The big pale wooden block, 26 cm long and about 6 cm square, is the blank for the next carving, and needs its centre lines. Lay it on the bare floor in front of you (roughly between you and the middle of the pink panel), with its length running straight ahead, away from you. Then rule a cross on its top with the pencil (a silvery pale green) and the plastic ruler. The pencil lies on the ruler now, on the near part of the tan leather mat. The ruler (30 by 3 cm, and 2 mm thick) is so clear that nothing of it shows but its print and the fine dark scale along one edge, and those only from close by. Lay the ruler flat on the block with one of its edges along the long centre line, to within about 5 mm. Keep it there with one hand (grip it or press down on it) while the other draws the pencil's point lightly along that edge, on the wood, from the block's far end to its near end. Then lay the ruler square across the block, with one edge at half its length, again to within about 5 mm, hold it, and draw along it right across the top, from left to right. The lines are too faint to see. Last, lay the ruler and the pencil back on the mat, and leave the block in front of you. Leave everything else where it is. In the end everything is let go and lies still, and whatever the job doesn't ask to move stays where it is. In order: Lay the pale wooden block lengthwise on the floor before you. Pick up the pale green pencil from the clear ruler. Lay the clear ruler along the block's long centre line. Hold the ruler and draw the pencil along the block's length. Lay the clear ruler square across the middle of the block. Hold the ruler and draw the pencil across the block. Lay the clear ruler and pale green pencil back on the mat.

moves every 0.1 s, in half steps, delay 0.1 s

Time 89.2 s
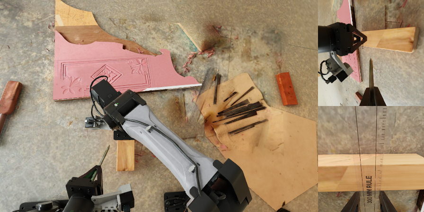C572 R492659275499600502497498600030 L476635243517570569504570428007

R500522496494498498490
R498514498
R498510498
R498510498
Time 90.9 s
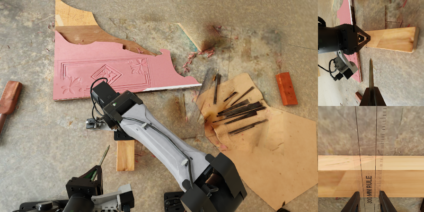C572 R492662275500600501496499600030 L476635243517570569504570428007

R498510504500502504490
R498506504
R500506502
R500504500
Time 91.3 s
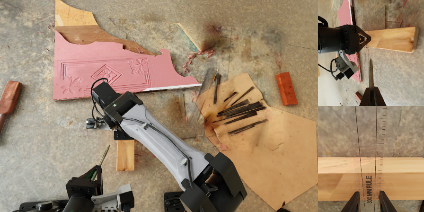C572 R492663276499600502496498600030 L476635243517570569504570428007

R500504498
R500504498
R498504498
R500502498
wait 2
R498502498
R498502496
R498502496
R498502496
R498502496
R498502496
R498502496
hold
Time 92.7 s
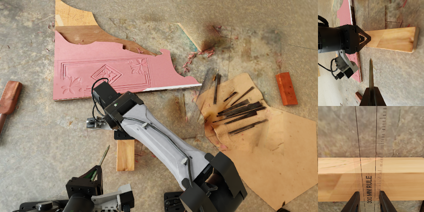C572 R492663276499600502496498600030 L476635243517570569504570428007

hold
hold
hold
hold
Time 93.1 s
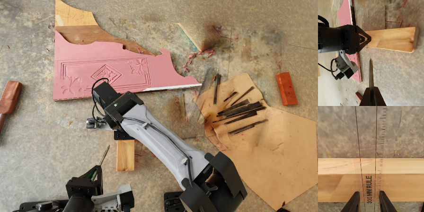C572 R492663275498600501496499600030 L476635243517570569504570428007

R502508500
R502512500498500496490
R504516500
R502516500496500496490
R502516500496500496490
R500500500500500500490
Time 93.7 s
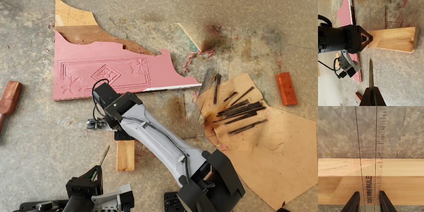C572 R492665275499600500496500600031 L476635243517570569504570428007

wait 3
R500500500500500500517
R500500500500500500517
R500500500500500500513
hold
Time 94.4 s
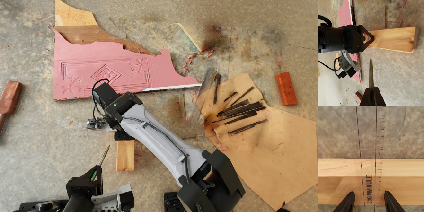C572 R492665275499600500496500600046 L476635243517570569504570428007

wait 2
R498480502506500504500
R496460506510500509500
R494440508515500515500
R491422510519500519500
R491428510519500517500
R494446508513500513500
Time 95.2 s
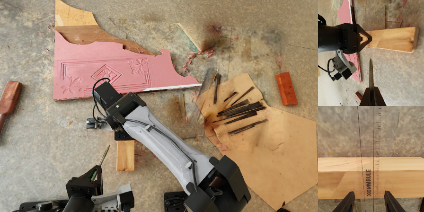C572 R492660275495600503497496600046 L476635243517570569504570428007

R496468504508500506460
R496476504506500504460
R496476504506500504475
R496476504506500504500
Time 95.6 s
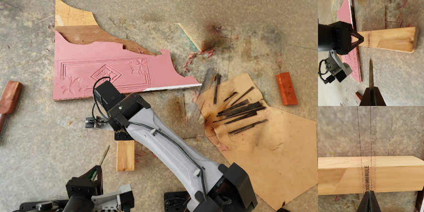C572 R491658276493600505497494600001 L476635243517570569504570428007

R496476504506500506500
R496476504506500504500
R496476504506500504500
R496476504506500504500
R496476504506500504500
R498498502500500500500 L500502502
R500520500496500496500 L500504504
R502532498492500492500 L499508510500500496494
R502540496491500489500 L499512516500500494494
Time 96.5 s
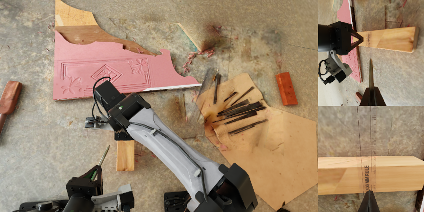C572 R491658276493600505497494600000 L477635243517570569503570429007

R504548496489500489500 L499520522502500492494
R504548494489500489500 L503522524503502490494
R504546494489500489500 L508524527503504488494
R506546494489500489500 L512522529503506484494
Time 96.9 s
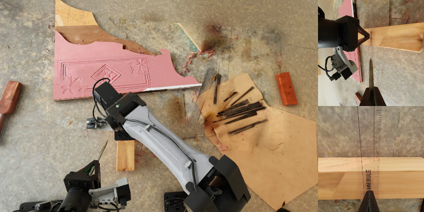C572 R492662275497600501497498600000 L474638247517568571506571430007

R511552489487500487500 L516518527503508484494
R517556483487500487500 L521514523501508484494
R523570475483500485500 L523506515501510488494
R532584466481500481500 L523504509501508488494
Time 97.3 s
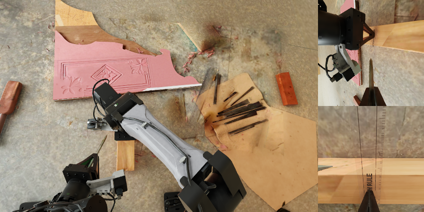C572 R492664275499600500497500600000 L473641251519566573510572432007

R539596458477500479500 L522502503501508490494
R547608451473500474500 L518502501498506492494
R545604451473500474500 L514500501498504494494
R545604451473500474500 L512500501498502494494
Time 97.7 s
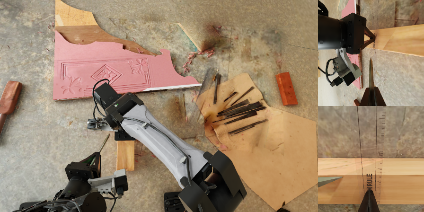C572 R492665275499600500497500600000 L474641252522565573509573432007

R545604451473500474500 L512500501498502494494
R545604451473500474500 L512500501498502494494
R545604451473500474500 L512500501498502494494
R545604453473500474500 L510502499498502494494
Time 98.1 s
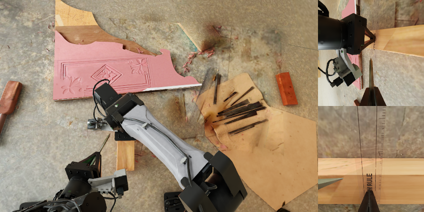C572 R492665275498600500497500600000 L474641252522565573509573432007

R545604453473500474500 L510502499498502494494
R545604451473500474500 L508502498498502494494
R545604451473500474500 L508502498
R545604451473500474500 L508502500
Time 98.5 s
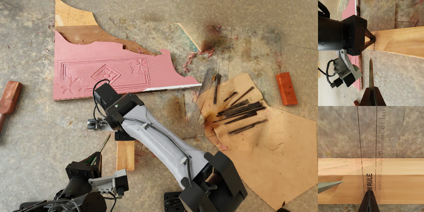C572 R492665275498600500497500600000 L475641252523565573510573432007

R545604451473500474500 L506502500
R545604451473500474500 L506502500
R545604451471500474500 L506502498
R545604451471500474500 L506502498
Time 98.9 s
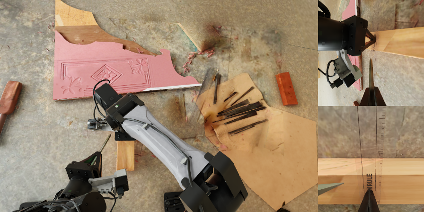C572 R492665275498600501497499600000 L475641252524565572510573432007

R545604451471500474500 L506502498
R545602453473500474500 L506502498
R545602451473500474500 L506502498
R545602453471500474500 L504502498
R545604451471500474500 L504500500
R545604451471500474500
R545602453473500474500
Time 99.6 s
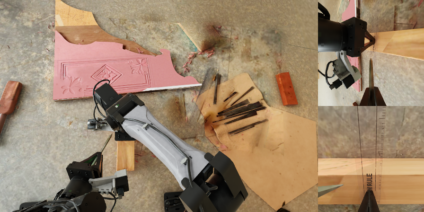C572 R492665275498600501497499600000 L475641252525565572510572432007

R545602453473500474500
R545602451471500474500
R545604451471500474500
R545604451471500474500 L502500500
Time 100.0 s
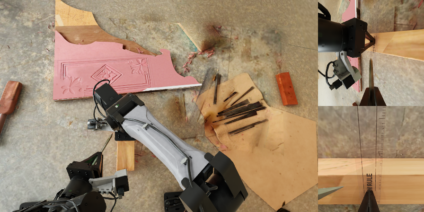C572 R492665275498600501497499600000 L476641252525565572511572431007

R545602453473500474500 L502498500
R545602453473500474500 L508498500
R545602451471500474500 L512494499498500502494
R545604451471500474500 L518494499
R545604451471500474500 L524494499498498502494
R545602451471500474500 L532492500498498500494
R545602451473500474500 L538490500500498500494
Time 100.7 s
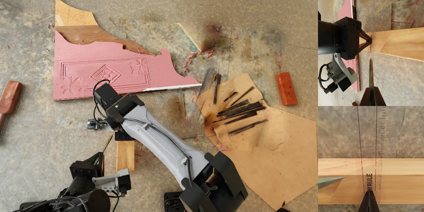C572 R492665275498600501497499600000 L476644252522568570507571430007

R545602453473500474500 L536486502
R545604451471500474500 L532484504504496496494
R545604451471500474500 L524480505504496494494
R545604451471500474500 L522474507506494492494
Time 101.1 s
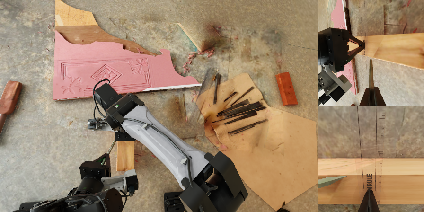C572 R492665275498600501497499600000 L480647251520571568504569427007

R545602451473500474500 L518472507506496492494
R545602453473500474500 L516472507506496494494
R545602453471500474500 L512472507506496494494
R545604451471500474500 L512472507506496494494
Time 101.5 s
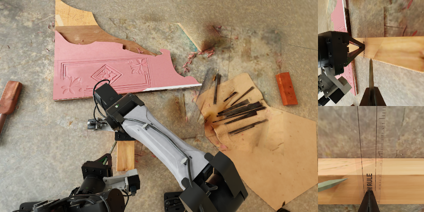C572 R492665275498600501497499600000 L481647251521570568505569427007

R545604451471500474500 L512474507506496494494
R545602453473500474500 L512474507506496494494
R545602451473500474500 L512474507506496494494
R545602451473500474500 L510474507506496496494
R545604451471500474500 L510474507506496496494
R545604451471500474500 L508478504504498496494
R545604451472500472500 L504484504
R545602453471500474500 L504486502
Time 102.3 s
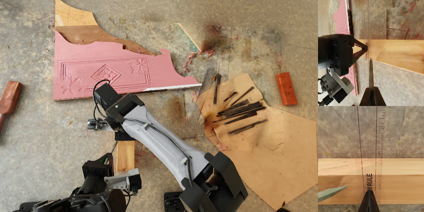C572 R492665275498600501497499600000 L482646251521569569506569428007

R545602453473500474500 L504484502
R545600453473500474500 L504486502
R545602453473500474500 L504486502
R545602451471500474500 L504486502
R545602453471500474500 L504486502
R545602451471500474500 L504486502
R545602451473500474500 L504486502
R545602453473500474500 L502490502
R545602451471500474500 L498496502
R545604451472500472500
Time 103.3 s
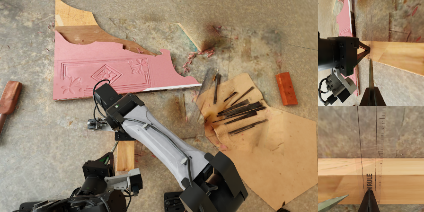C572 R492665275498600501497499600000 L483644252522568570507570429007

R545602453471500474500
R545602453473500474500
R545600453473500474500
R545602453473500474500 L496504500500498504494
R545602451471500474500 L498508500500498506494
R545602451471500474500 L498512500500498508494
R545602451471500474500 L498514498498500508494
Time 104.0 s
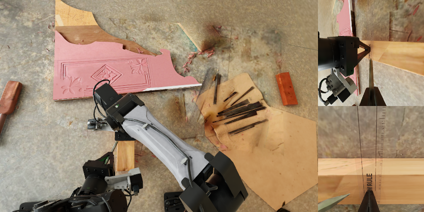C572 R492665275498600501497499600000 L483644252521568570507570429007

R545602453471500474500 L498514498498500508494
R545602453471500474500 L498514498498500508494
R545602453473500474500 L498514498498500508494
R545600453473500474500 L496510498498500506494
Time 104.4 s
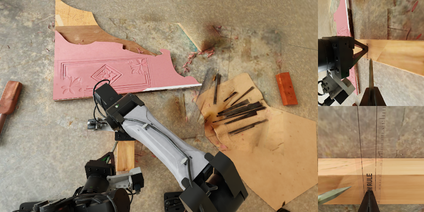C572 R492665275498600501497499600000 L483646252518570569505570429007

R545602453473500474500 L496508498
R545604451472500472500 L496510498498500506494
R545604451471500474500 L496512498498500508494
R545602453473500474500 L496512498498500508494
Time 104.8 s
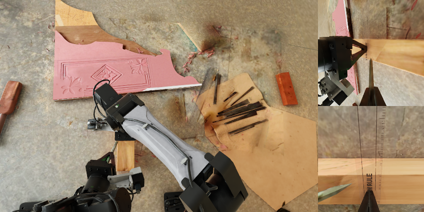C572 R492665275498600501497499600000 L483647252517570569504570428007

R545600453473500474500 L496510498498500506494
R545602451471500474500 L496510498498500506494
R545604451472500472500 L496512498498500506494
R545602451471500474500 L496512498498500508494
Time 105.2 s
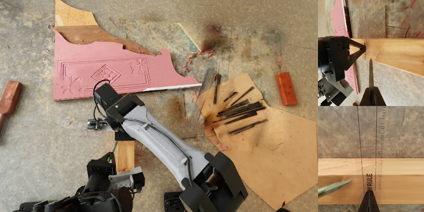C572 R492665275498600501497499600000 L483648252516571569503570428007

R545602453473500474500 L496514496498500508494
R545600453473500474500 L500500500500500500494
R545602453473500474500
R545602453471500474500
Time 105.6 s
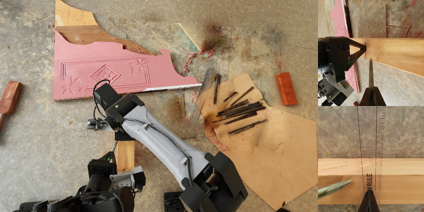C572 R492665275498600501497499600000 L483648253515570570502570429007

R545602453471500474500
R545604451472500472500 L500504500
R545602453473500474500 L502508500
R545600453473500474500 L506510498
R545600453473500474500 L510512497
R545602451471500474500 L516514497
R545604451471500474500 L522514495
R545602451471500474500 L528512498
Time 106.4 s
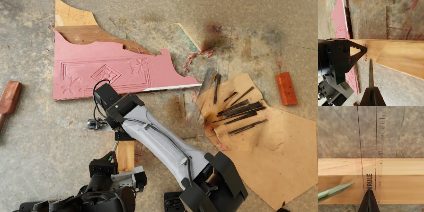C572 R492665275498600501497499600000 L484648253515570570503571429007

R545602453471500474500 L532512496
R545602453473500474500 L534512496
R545602451473500474500 L536512494
R545602453473500474500 L536512494
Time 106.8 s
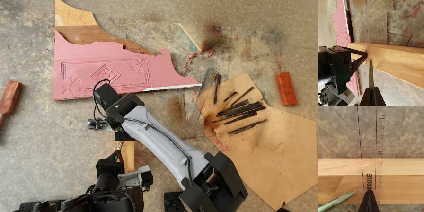C572 R492665275498600501497499600000 L489648253515569571503571430007

R545604451472500472500 L536512494
R545604451472500472500 L536512494
R545602453473500474500 L536512494
R545600453473500474500 L538512494
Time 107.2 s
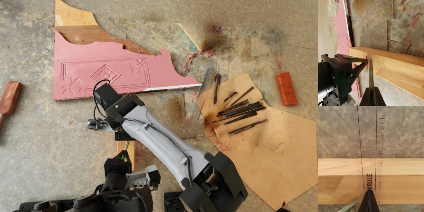C572 R492665275498600501497499600000 L494648254515569571503571430007

R545600453473500474500 L539512492
R545604451471500474500 L539512492
R545602451471500474500 L539512492
R545602451471500474500 L532508496
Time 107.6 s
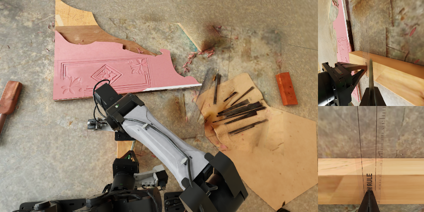C572 R492665275498600501497499600000 L499649254514569571502571430007

R545602453473500474500 L526508496
R545602451473500474500 L516508495
R545602453471500474500 L512510495
R545604451472500472500 L508510494
